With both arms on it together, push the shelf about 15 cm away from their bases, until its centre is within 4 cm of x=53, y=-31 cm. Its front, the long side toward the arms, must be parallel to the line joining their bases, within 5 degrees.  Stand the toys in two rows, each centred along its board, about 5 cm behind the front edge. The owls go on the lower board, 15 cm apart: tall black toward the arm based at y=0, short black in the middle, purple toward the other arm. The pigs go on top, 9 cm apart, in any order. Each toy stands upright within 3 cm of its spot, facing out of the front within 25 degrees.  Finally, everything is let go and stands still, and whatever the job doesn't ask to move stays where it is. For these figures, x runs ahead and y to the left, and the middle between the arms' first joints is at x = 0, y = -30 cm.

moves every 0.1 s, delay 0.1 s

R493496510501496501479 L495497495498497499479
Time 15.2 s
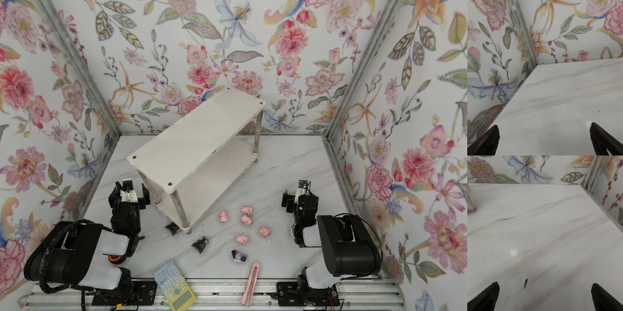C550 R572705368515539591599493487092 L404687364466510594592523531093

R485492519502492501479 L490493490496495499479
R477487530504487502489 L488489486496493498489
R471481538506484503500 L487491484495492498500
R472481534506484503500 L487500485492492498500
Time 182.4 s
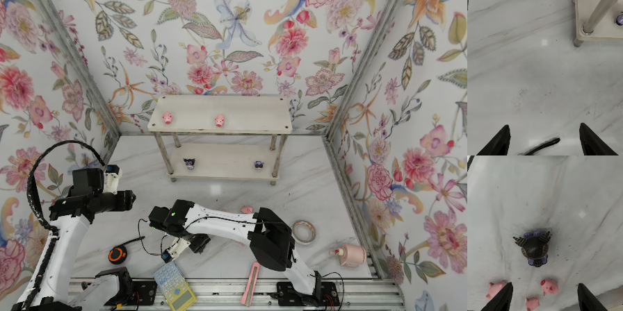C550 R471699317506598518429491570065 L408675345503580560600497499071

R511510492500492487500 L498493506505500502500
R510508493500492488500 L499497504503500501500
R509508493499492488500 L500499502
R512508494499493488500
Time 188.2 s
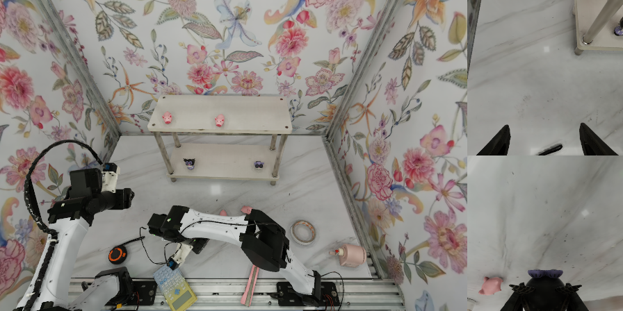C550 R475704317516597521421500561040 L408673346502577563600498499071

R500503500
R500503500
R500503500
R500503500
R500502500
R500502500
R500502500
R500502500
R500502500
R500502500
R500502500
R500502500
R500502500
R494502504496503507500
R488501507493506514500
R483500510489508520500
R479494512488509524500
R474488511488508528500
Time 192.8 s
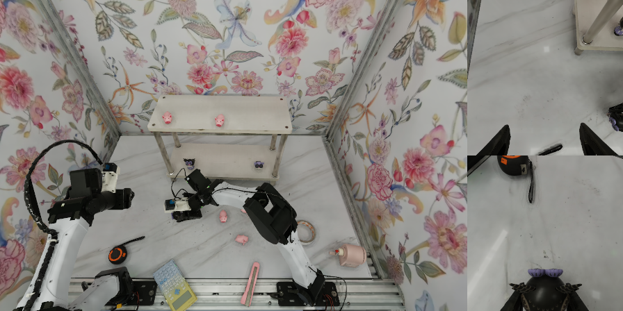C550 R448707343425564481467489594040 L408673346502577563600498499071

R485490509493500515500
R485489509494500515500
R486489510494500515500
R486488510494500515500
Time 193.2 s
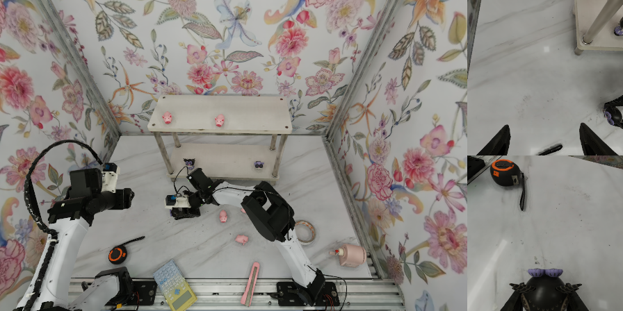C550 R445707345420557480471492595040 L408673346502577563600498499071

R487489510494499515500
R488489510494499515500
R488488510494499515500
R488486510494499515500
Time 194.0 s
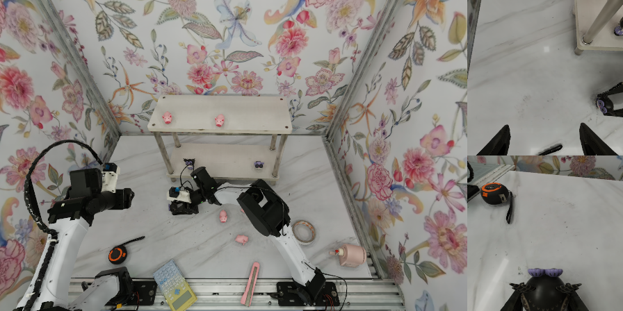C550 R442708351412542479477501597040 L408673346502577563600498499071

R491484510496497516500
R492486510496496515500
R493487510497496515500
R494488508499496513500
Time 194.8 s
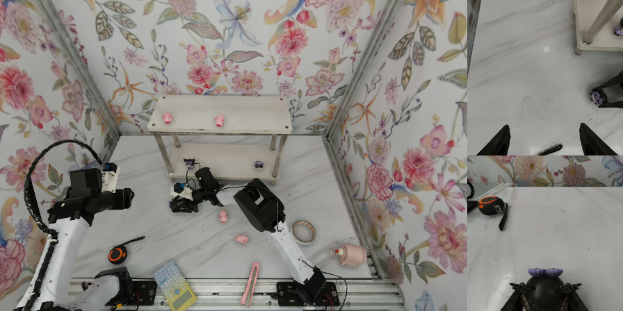C550 R441711354408530477477506597040 L408673346502577563600498499071

R496495501503496508500
R497495501502496507500
R497496501502496507500
R497498501502497506500
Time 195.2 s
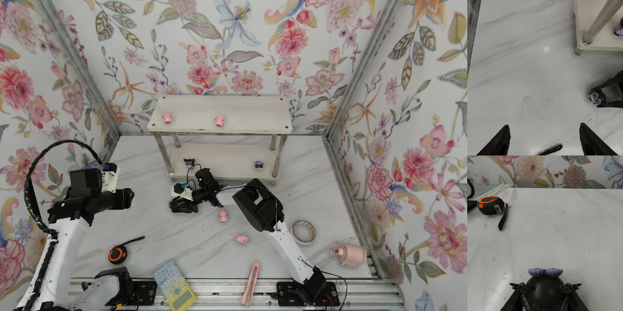C550 R441712354407529476477505597040 L408673346502577563600498499071

R497500501502497506500
R498502501501497505500
R498504501501498504500
R499504501500498504500
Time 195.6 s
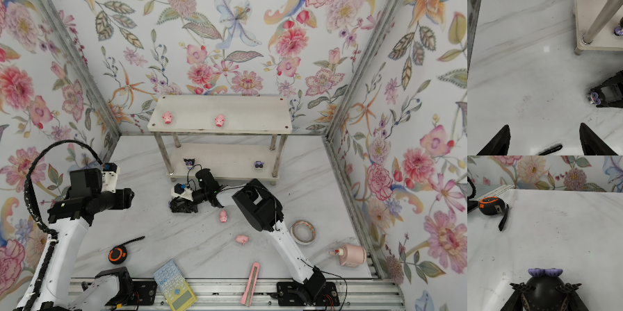C550 R440712354407527476476503597040 L408673346502577563600498499071

R499504501500498503500
R499504501500498503500
R499504501
R499504501
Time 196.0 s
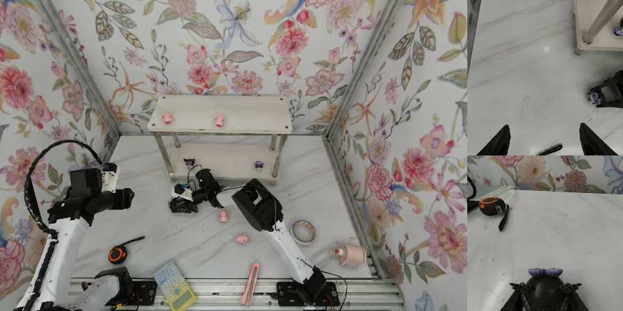C550 R440712354407526475475503597040 L408673346502577563600498499071

R499504501
R500504501
R500504501
R501504501
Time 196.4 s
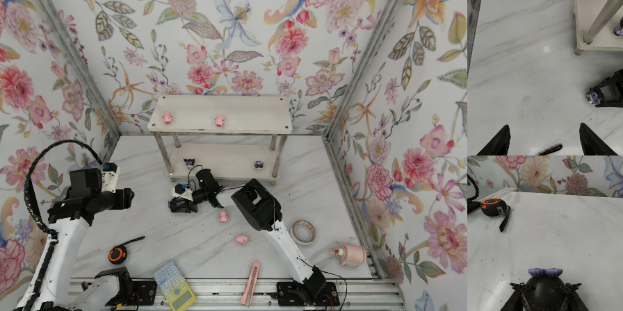C550 R440712355407524474473502596040 L408673346502577563600498499071

R501504501
R501504501
R501504501
R501504501
R501504500
R501504500
R501503501
R501503500
R501503500
R501503500
R501503500
R501503500
R501503500
R501503499
R501503499
R501503499
R501502500 L504505504500508499495
R500501500 L508509509500516497495
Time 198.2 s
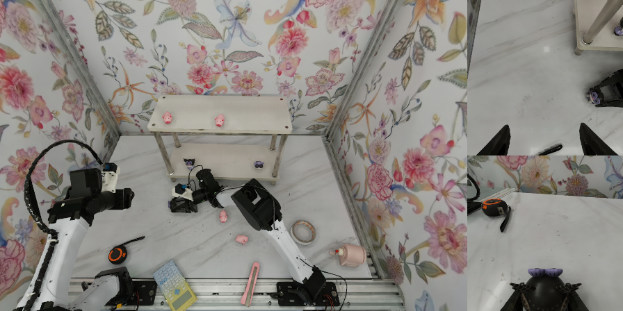C550 R440712355407523473473501596040 L408673346502577563600498499070

R500501500499500499526 L512514512501523496495
R500501500499500499526 L515517514502527494500
R507493502500499500516 L519516514504530494500
R515488503 L521517513505531493500
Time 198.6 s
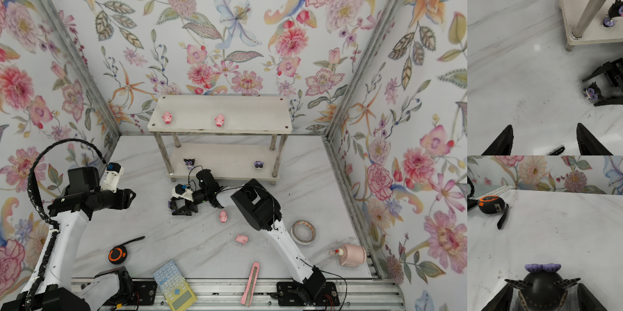C550 R440713355407525475474502597065 L409677349518578560598493480065

R527481506499501500500 L522518511507531493500
R538473508497502498500 L522518509507531492500
R530473506 L519512505507524494500
R528465501498504497500 L518511504507522494500
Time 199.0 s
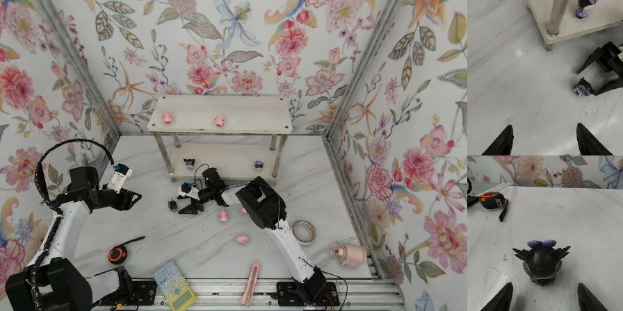C550 R450713358407529478479506598065 L413683352537575555589488456065

R526457494498506496500 L518511503508522493500
R525453492499507496500 L516513502506520493500
R526447496501509496500 L517516501505520492500
R528443500504510497500 L519515500506521492500
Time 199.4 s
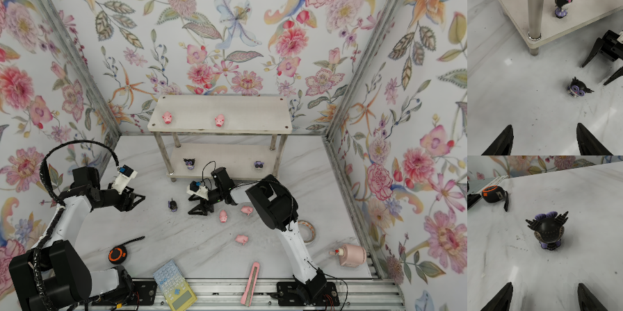C550 R460712355410540483490518598065 L416686354548571551580488441065

R524445499505509498500 L517513499506519492500
R526447500505509498500 L517513498506518492500
R529451499505510498500 L517512497507517491500
R530455497504510498500 L517511497506516491500
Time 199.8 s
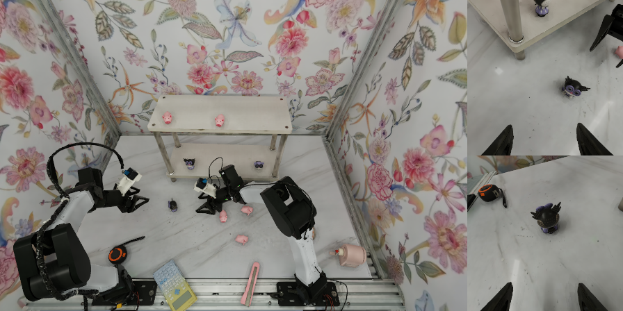C550 R471706354414550493504522598065 L419690355559566546569488429065

R532453500505510498500 L517512496506515491500
R532452502506511499500 L517511495505515491500
R534454502506511498500 L517511495505514491500
R536455503505511499500 L517511494505514491500
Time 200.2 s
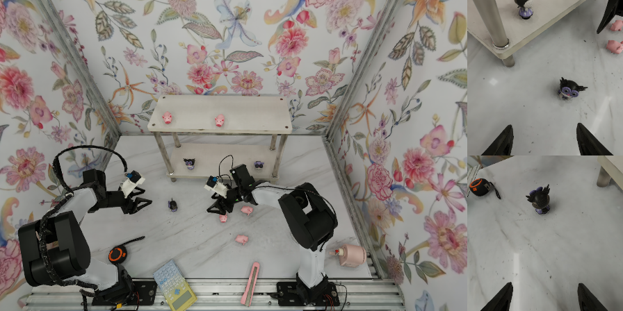C550 R484701353419559503521523595065 L421695355567562541559488420065

R536456504506511499500 L517509494505513491500
R537457504506511499500 L517508494505513491500
R524462502506507501500 L515505494504510491500
R523462501506507501500 L516505494504510491500
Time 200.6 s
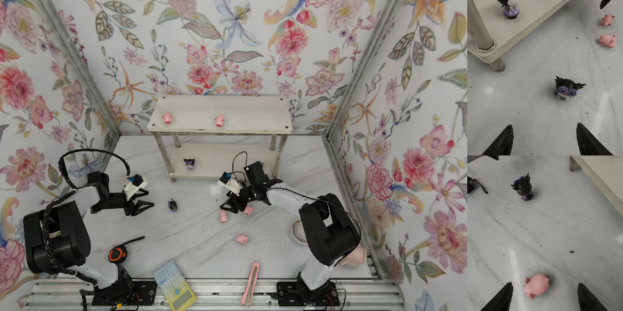C550 R498696353426566513536523591065 L423698355572559536551490415065

R526464500506508500500 L517505494504511491500
R534462500506510499500 L519508494504512490500
R523462501508507502500 L516505494503509491500
R523464499508507501500 L516503495504509491500
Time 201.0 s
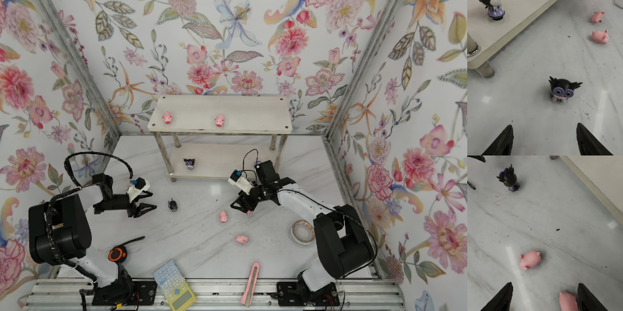C550 R509693353433571520548521585065 L426702354577556531543491410065

R526467496507509500500 L516503495505510490500
R533467496507511499500 L518506494504511490500
R536464496508512498500 L518508494504511489500
R536466494508512498500 L519505495505511489500
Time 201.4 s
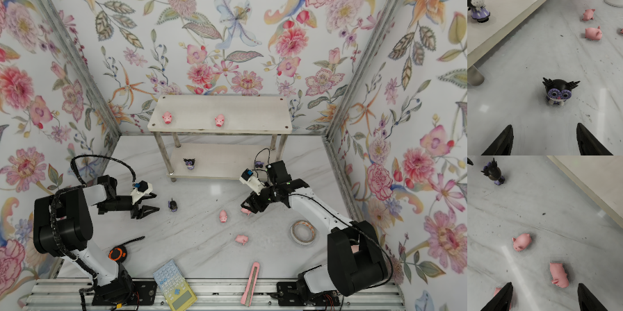C550 R521690351441576527560519578065 L428705354581552527535494407065

R535469493508512497500 L518504495505511489500
R535471491507512497500 L515501495503508490500
R536471491507513497500 L511497495501505491500
R536472491508513497500 L509494494499502492500
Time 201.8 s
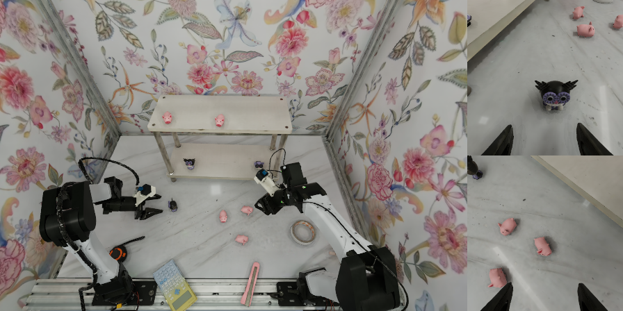C550 R534686347452580535573514567065 L431708354584549523527499404065

R536473490508513496500 L508494494498501492500
R533473491508511496500 L509495493497501492500
R529474493508510497500 L509495493497501492500
R521475496509507498500 L508496493497501493500
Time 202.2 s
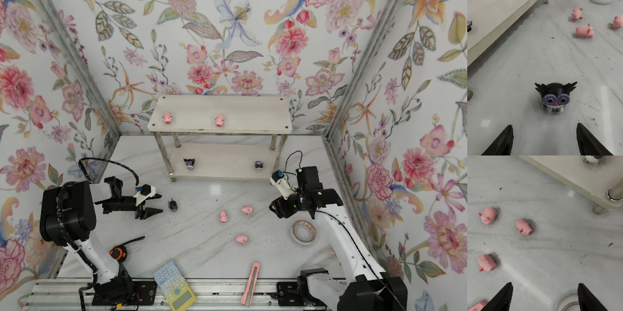C550 R547684343465584541584509554065 L431707354586546523526499403065

R516475498510505498500 L505498494497501495500
R511474500511503499500 L503499495497500497500
R510474502512503499500 L501500497
R507474504512502499500
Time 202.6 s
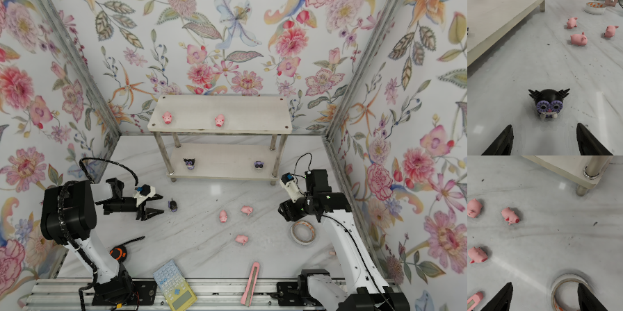C550 R554683339472586542588507546065 L433706353588543521525496403065

R505474505512501500500
R504474506512500500500
R504474507513500500500
R503472508514500500500
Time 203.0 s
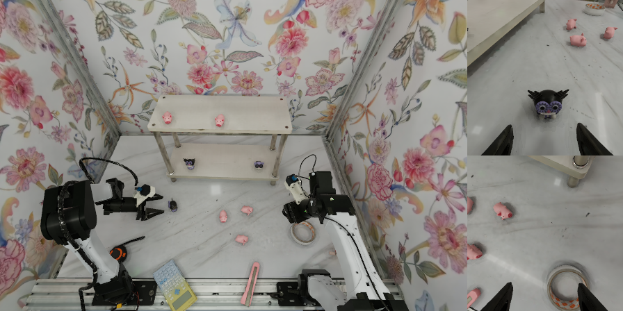C550 R557683338476588541591505542065 L433706353588543521525496403065

R502472509514499500500
R499473510514498501500
R497474511514497501500
R495473511514496501500
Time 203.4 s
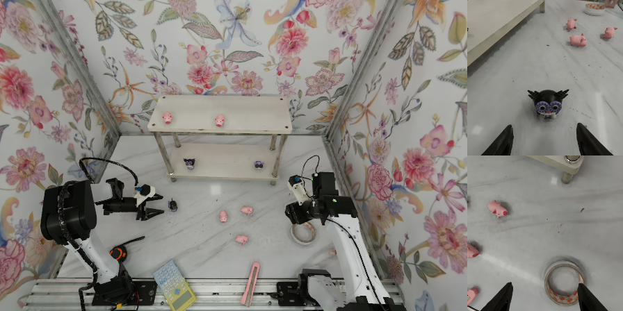C550 R559683337478588542592505540065 L433706353588543521525496403065

R495473512514496501500
R495473512514496501500
R495473512515496501500
R495474512514496501500
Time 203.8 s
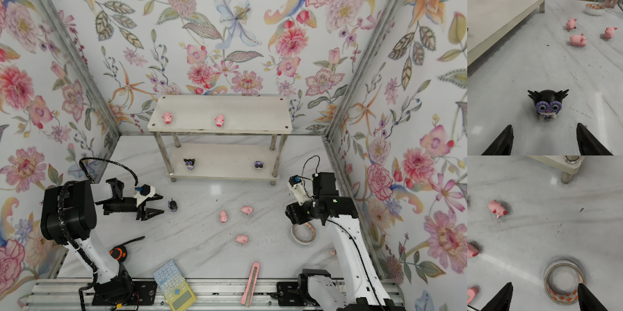C550 R559681337478587544591503540065 L433706353588543521525495403065

R495480511511497502500
R495489509506498502500
R497496506503499502500
R498499503
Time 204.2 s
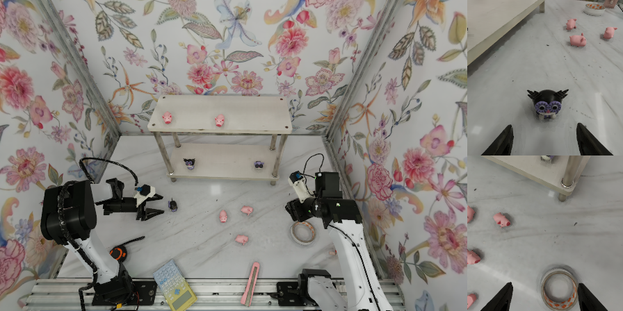C550 R558676339476582552590500543065 L433706353588543521525495403065

hold
hold
R500502499
R500502499
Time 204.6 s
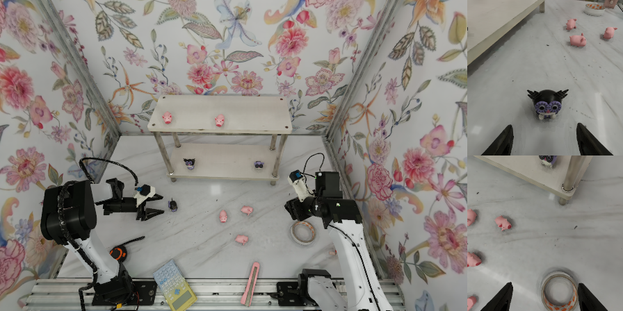C550 R557676340475581552590500543065 L433706353588543521525495403065

R500502499
R500502499
R500502499
R501502499
R501502499
hold
R500502499
hold
R500502499
hold
L507505500
L513510500
L519512501
L520511506
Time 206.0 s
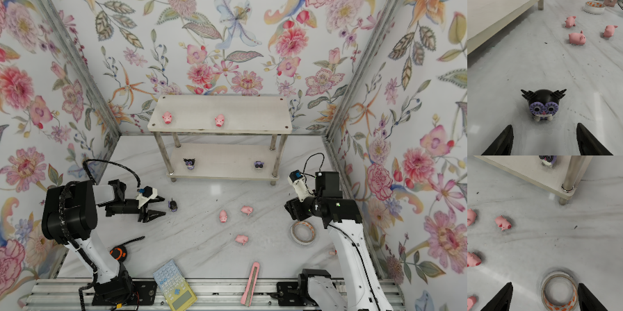C550 R557676340475581552590500543065 L436710351588544519525493403065

L517507511504499501500
L514505514504499501500
L511503514504498501500
L510502513504498500500
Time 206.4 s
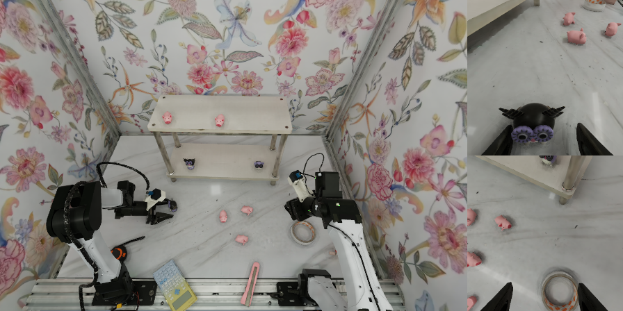C550 R557676340475582552590500543065 L442713352588544519524493403065

L506501509503499500500
L503499508
L500498507503499500495
L500498506502500500495
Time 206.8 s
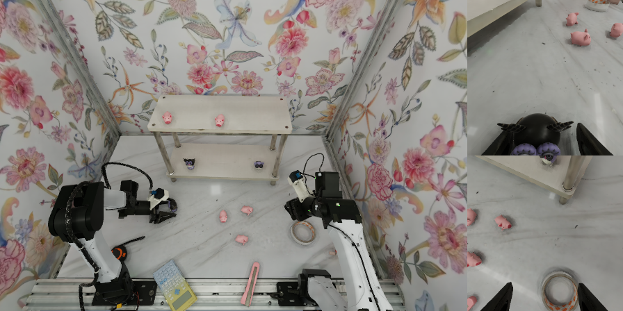C550 R557676340475582552590500543065 L443713353588544520525493403063

L500499505502500501492
L500499504502500501492
L500499504502500501492
L500499504502500500492
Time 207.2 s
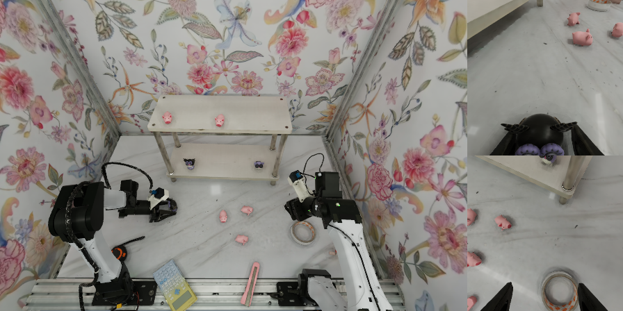C550 R557676340475582552590500543065 L443713353588544521526494404052

L500499503501500500492
L500499502501500500492
L500499501500500500492
L500499501500500500492
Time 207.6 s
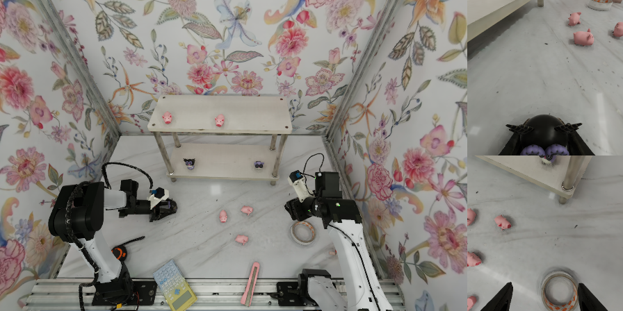C550 R557676340475582552590500543065 L443713354587544521526495403041

L500499501500500500492
L500499501500500500495
L500499500500500500495
L500496500500500500506
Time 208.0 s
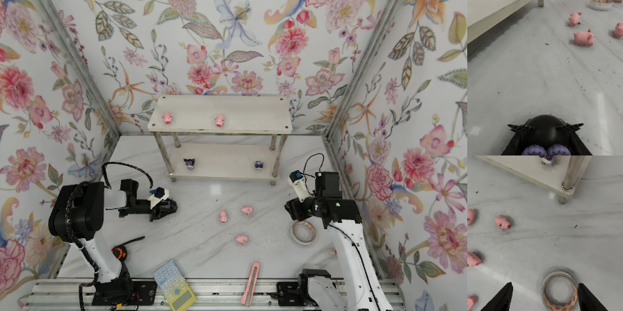C550 R557676340475582552590500543065 L443713354587544521526495403040

L501493500
L500485500
L500478500
L500471499
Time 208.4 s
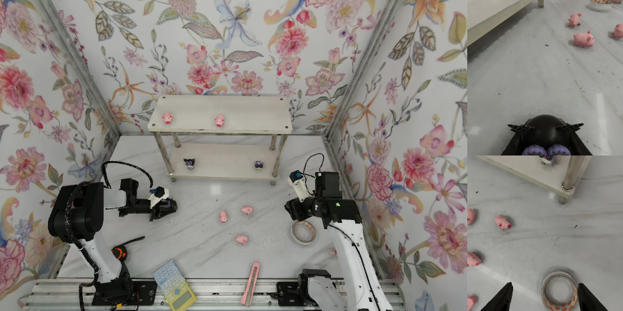C550 R557676340475582552590500543065 L443711355587544521526495403040

L500468498
L500478496
L500488496
L500497495497500499500
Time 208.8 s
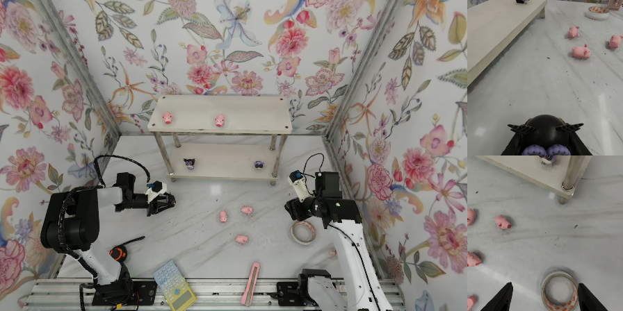C550 R557676340475582552590500543065 L443703355587544522526497403040

L500499496
L500499497
L500499498
hold
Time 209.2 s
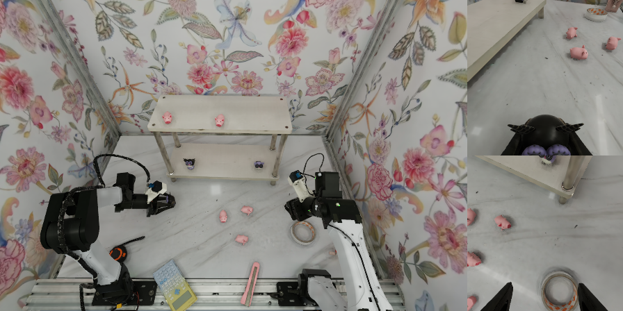C550 R557676340475582552590500543065 L444703354587544521526495403040

hold
hold
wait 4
L509490512498497503500
L518481523496493506500
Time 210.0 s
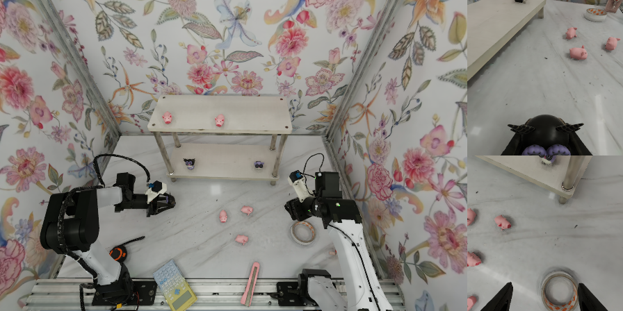C550 R557676340475582552590500543065 L444703354587544521526494404040

L531470538496487509500
L536464551497481510500
L533469552497476509500
L527476551497473508500
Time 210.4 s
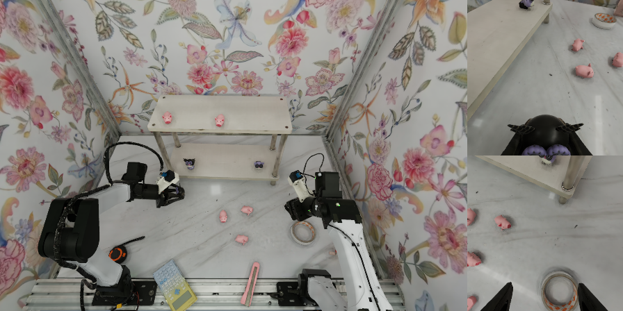C550 R557676340475582552590500543065 L458693362582552525533493406040

L521482547497472507500
L521482546500471506500
L524480547502470505500
L520483543504473504500
